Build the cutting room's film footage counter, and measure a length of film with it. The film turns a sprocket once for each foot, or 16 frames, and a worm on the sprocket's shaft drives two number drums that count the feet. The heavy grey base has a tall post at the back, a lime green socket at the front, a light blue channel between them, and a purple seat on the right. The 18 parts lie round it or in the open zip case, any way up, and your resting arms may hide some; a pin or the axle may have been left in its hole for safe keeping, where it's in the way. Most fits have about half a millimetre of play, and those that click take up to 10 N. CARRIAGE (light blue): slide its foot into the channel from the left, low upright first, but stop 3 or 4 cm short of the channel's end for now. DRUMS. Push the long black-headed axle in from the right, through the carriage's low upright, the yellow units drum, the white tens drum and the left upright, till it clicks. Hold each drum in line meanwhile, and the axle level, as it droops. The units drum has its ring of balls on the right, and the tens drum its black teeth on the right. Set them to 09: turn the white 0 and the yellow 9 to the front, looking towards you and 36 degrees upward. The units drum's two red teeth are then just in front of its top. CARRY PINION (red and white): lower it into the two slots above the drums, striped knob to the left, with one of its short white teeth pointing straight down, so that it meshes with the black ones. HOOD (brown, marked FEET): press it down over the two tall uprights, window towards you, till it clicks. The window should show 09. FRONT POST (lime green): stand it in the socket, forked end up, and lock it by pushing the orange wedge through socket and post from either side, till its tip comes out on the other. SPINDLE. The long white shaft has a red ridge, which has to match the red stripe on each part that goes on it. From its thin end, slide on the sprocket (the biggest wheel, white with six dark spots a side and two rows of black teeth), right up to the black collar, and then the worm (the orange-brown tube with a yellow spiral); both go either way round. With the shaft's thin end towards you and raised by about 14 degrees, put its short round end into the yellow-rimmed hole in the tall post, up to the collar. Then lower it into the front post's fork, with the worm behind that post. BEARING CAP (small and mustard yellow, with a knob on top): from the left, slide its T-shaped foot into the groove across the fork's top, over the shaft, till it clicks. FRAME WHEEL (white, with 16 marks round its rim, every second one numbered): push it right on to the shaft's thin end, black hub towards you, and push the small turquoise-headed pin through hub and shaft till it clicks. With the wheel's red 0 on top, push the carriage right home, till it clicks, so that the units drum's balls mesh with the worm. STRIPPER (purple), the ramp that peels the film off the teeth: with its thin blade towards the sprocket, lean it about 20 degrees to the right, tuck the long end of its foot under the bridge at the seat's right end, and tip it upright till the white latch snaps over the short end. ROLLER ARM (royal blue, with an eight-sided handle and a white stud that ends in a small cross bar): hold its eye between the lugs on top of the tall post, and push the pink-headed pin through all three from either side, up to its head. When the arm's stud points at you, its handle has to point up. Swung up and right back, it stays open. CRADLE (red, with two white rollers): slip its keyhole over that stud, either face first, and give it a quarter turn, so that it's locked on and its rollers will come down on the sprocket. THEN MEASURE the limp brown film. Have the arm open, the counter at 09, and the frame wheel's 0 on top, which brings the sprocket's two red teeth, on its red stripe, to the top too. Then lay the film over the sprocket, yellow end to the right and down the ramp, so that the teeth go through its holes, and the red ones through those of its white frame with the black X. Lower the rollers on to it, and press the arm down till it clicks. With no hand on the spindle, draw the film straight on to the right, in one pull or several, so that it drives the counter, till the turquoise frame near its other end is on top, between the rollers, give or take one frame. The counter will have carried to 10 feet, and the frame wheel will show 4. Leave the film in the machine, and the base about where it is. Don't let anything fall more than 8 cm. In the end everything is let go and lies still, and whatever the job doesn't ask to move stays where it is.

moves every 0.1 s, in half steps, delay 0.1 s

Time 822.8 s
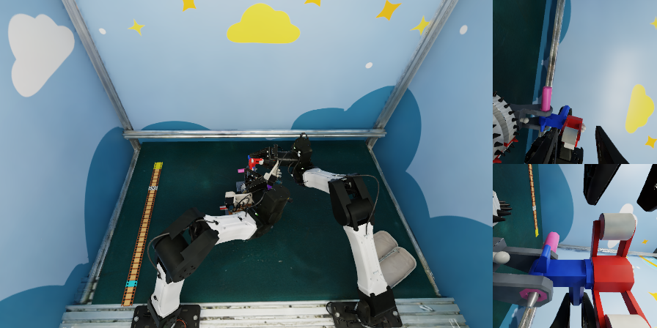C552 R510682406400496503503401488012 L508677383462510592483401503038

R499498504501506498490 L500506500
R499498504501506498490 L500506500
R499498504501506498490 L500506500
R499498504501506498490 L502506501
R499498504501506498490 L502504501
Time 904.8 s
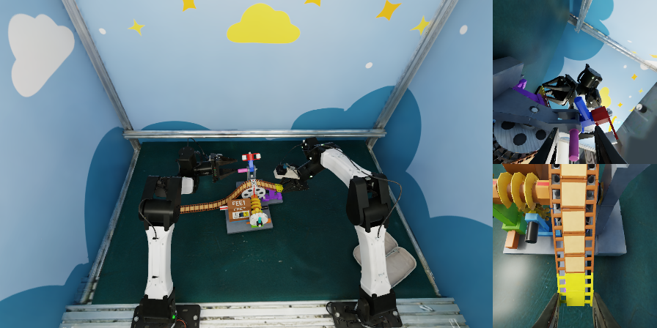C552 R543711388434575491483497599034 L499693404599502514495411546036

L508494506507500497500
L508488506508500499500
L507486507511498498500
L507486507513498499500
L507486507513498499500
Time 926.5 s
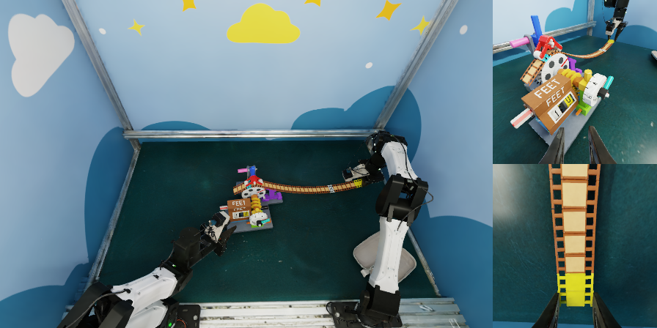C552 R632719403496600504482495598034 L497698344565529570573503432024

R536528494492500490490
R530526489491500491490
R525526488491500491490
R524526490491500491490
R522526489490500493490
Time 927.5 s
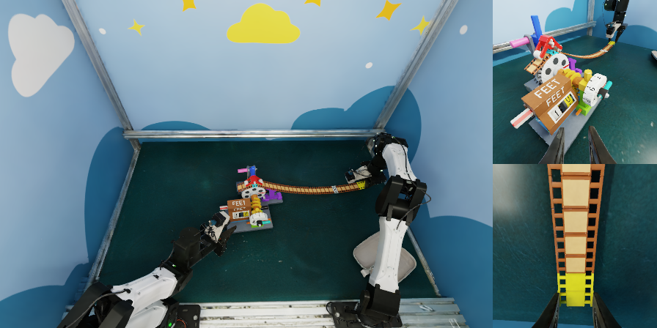C552 R636722403501600501482499598034 L497698344565529570573503432024

hold
hold
hold
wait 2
R487504508504500501490
R478510514507502500490
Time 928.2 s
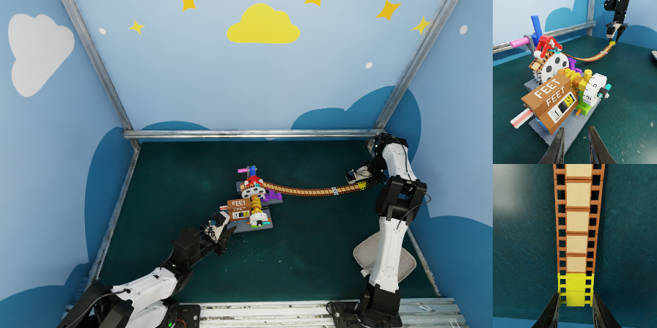C552 R637722402501600501482500598034 L497698344565529570573503432024

R469516510507502500490
R466506510508502499490
R464492516511502498490
R462494512508500499490
R464498506
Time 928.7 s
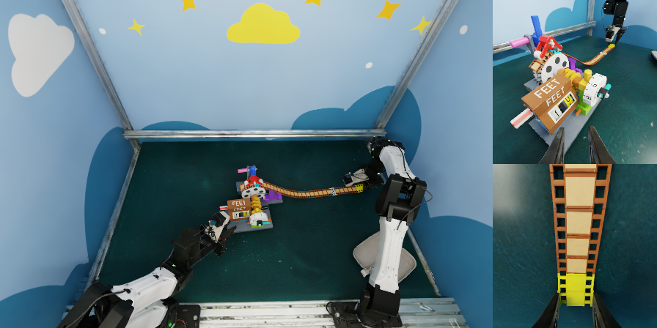C552 R634726402502600501483500599034 L497698344565529570573503432024

R464500502503500502490
R462502498
R461504497498498503490
R459506493
R461506492
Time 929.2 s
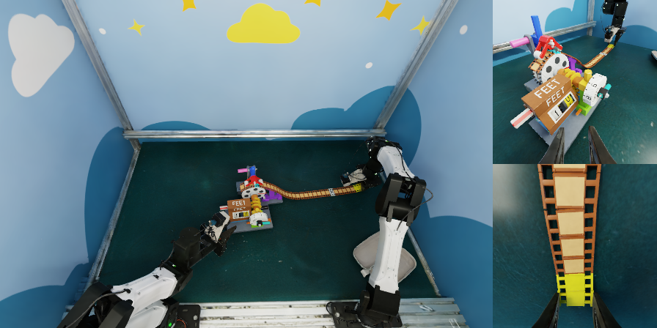C552 R633726402503600502483498599034 L497698344565529570573503432024

R463506493
R467506494
R470506494
R470506494
R470506494
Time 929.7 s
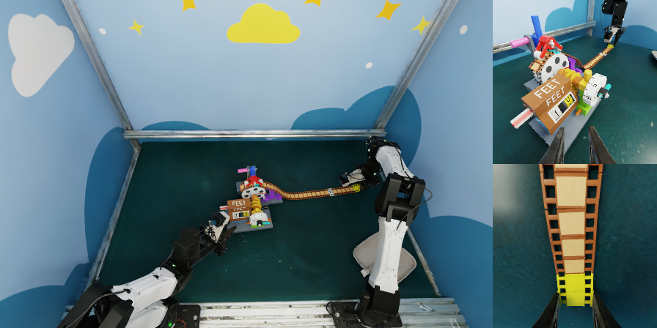C552 R632726402503600502483498599034 L497698344565529570573503432024

R472506495
R478506497
R488506496
R492506497
R494506498
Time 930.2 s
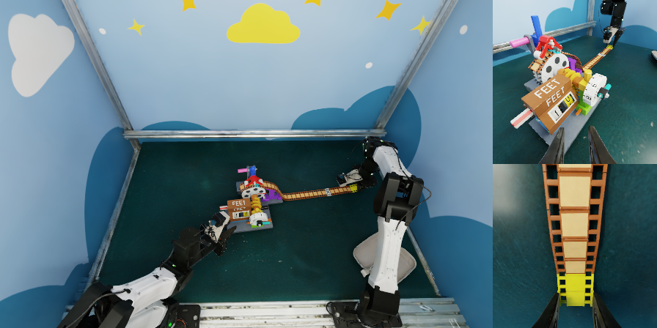C552 R629726401503600502483499599034 L497698344565529570573503432024

R494506498
R494506498
R496504499
R497504498
R500504497
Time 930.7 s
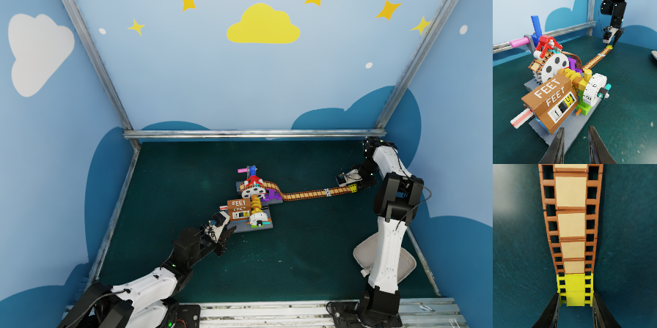C552 R628726401501600502483498598034 L497698344565529570573503432024

R502504497
R504504498
R504504498
R504504498
R504504498
R504504498
R504504498498500499525
R504504498498500499525
R504502498498500499522
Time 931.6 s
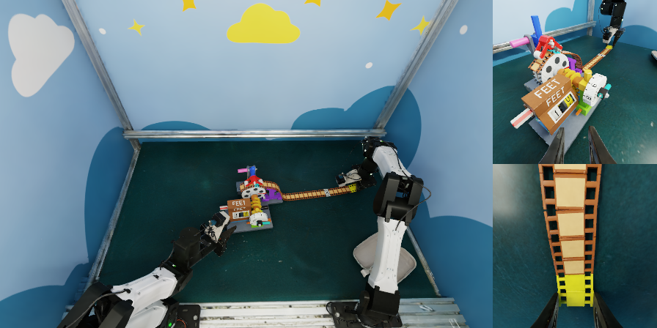C552 R627728401500600500483500598057 L497698344565529570573503432024

R500500500500500500500
hold
hold
hold
R499480492497500500500 L500500500500500500535
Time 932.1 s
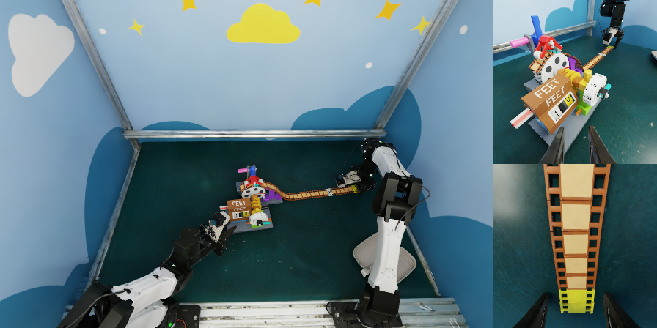C552 R627728400500600500483500598058 L497698344565529570573503432024

R496460485493500503500 L500500500500500500535
R499440480493500503500 L500500500500500500519
R505422482
R509428491
R512422494508500496500
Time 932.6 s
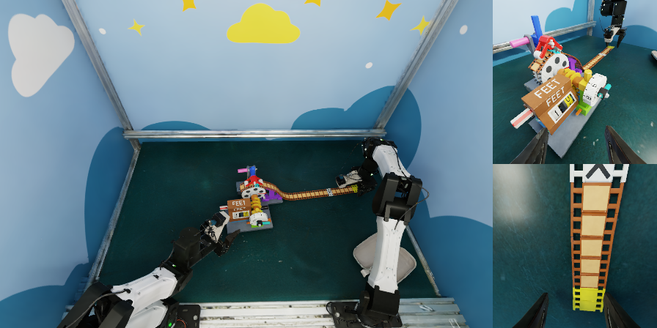C552 R626725396497600491482508598058 L497698344565529570573503432058

R514414500513500495500
R517406504516500494500
R518400510519500494500
R517404514522500493500
R517406517523500492500
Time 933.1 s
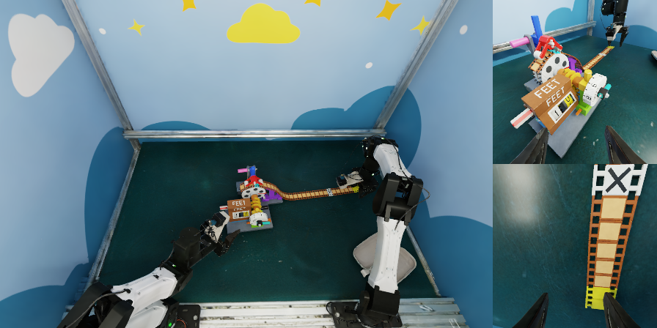C552 R625722393496599488482511598058 L497698344565529570573503432058

R518410515523500492500
R520410514522500493500
R521412515522500493500
R521410515522500493500
R522412518523500492500
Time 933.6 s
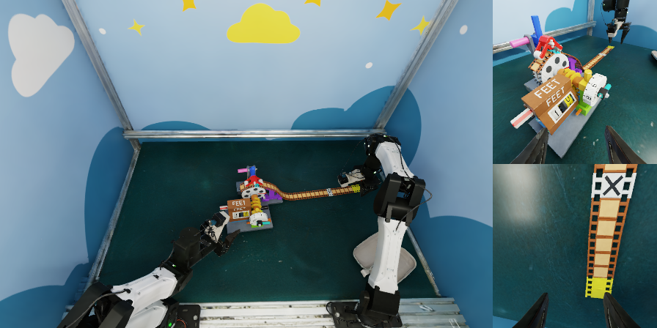C552 R625719393496599489482510598058 L497698344565529570573503432058

R522416518523502492500
R522422518522502493500
R522424518522502493500
R522426518522502493500
R521428515522502493500
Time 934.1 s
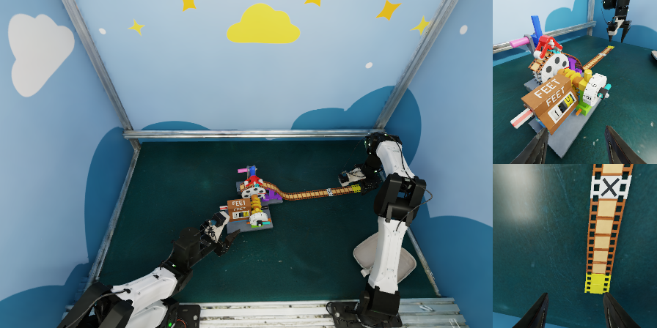C552 R625717393497599490482509598058 L497698344565529570573503432058

R520432514520500492500
R515448513516500494500
R509474511509500494500
R504500505
R503512500
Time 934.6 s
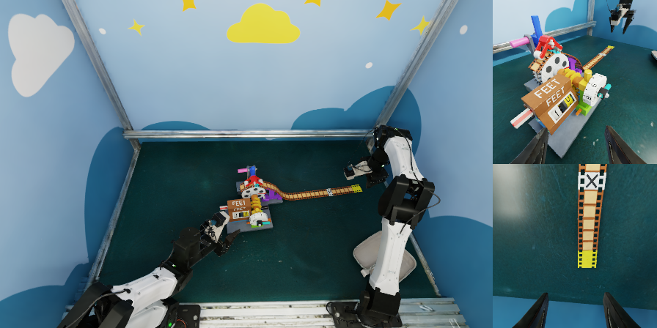C552 R628706395499600500483500598058 L497698344565529570573503432058

R503514500
R500514500
R500514500
R498512499
R497512498
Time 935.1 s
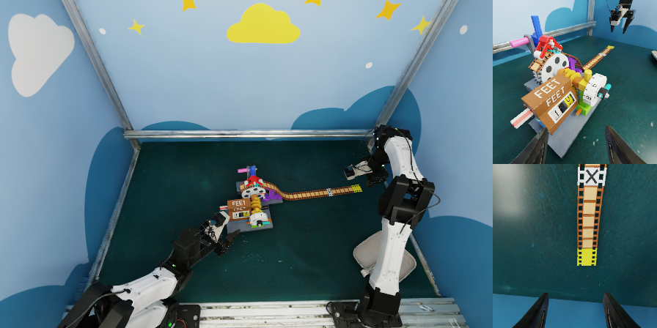C552 R628706396501600500483500598058 L497698344565529570573503432058

R497512498
R497512498
R498510499
R498510499
R500508500
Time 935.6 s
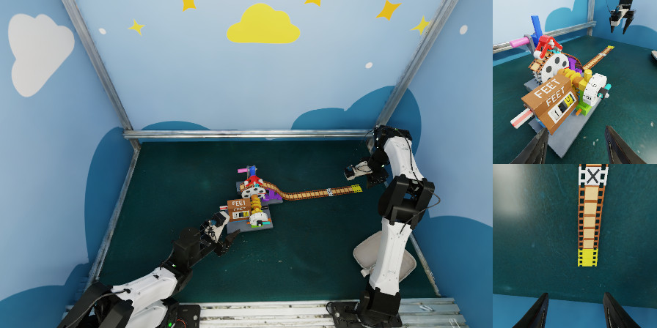C552 R628707395500600500483500598058 L497698344565529570573503432058

R500506500
hold
hold
R500496500
R500496500
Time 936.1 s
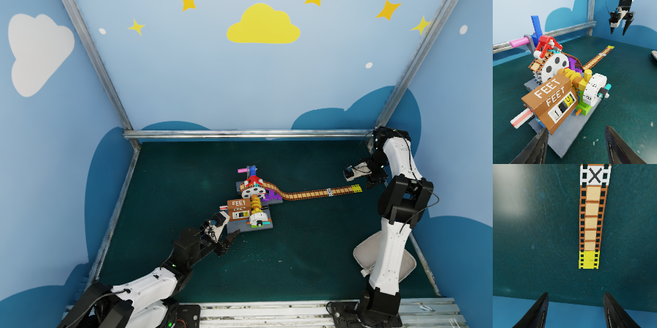C552 R628708395500600499483501598058 L497698344565529570573503432058

hold
hold
hold
hold
hold
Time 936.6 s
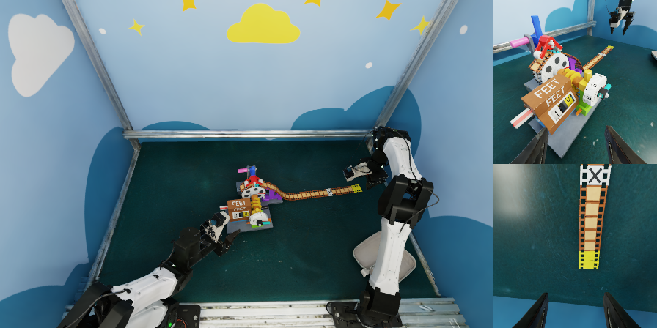C552 R628708395500600499483501598058 L497698344565529570573503432058

hold
hold
hold
hold
hold
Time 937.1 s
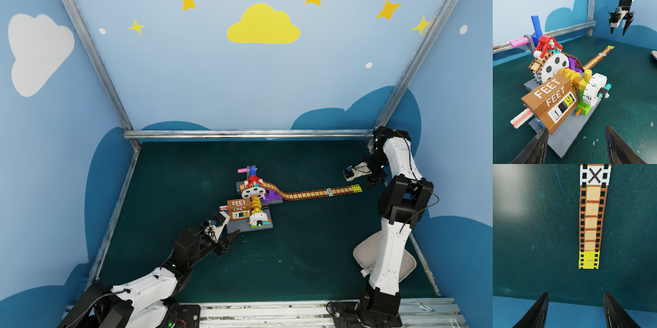C552 R628708395500600499483501599058 L497698344565529570573503432058

done
